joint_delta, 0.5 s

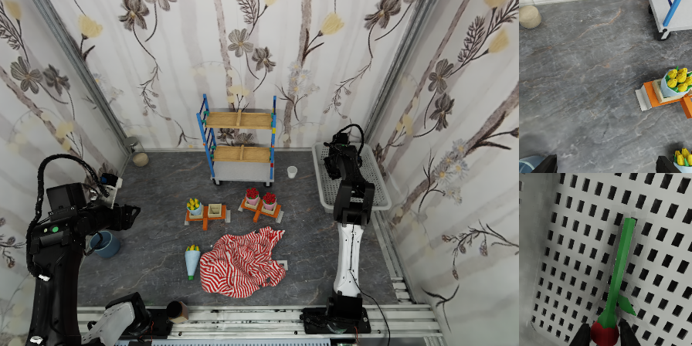R joints -9 148 134 -54 5 65, 581 -405 30, 36 -13 -92, -91 -28 -31, 18. L joints 21 55 63 -56 22 21, 262 337 251, 69 -14 -71, -18 -98 1, 70. Camera -123 -67 891, 63 0 -77, -1 -100 0

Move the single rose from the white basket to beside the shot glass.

R502435482463500502493 L500500500500500500501
